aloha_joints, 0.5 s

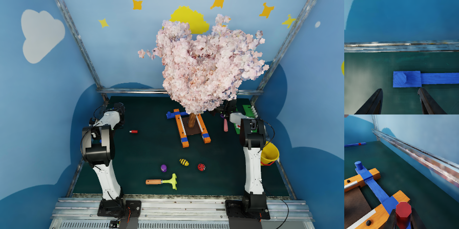R joints 4 147 106 16 -57 -20, 616 -167 79, 50 84 -22, 86 -51 -1, 17. L joints 7 114 82 -52 -44 -81, 372 467 84, 0 71 -71, 100 1 1, 46. Camera -126 62 870, 64 0 -77, 1 -100 1
[0.126, 1.994, 1.435, -0.907, -0.774, -1.419, 0.51, 0.064, 2.561, 1.852, 0.286, -1.003, -0.347, 0.19]

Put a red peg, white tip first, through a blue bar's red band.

[0.126, 1.994, 1.435, -0.907, -0.774, -1.419, 0.52, 0.086, 2.621, 1.867, 0.387, -0.991, -0.305, 0.00]
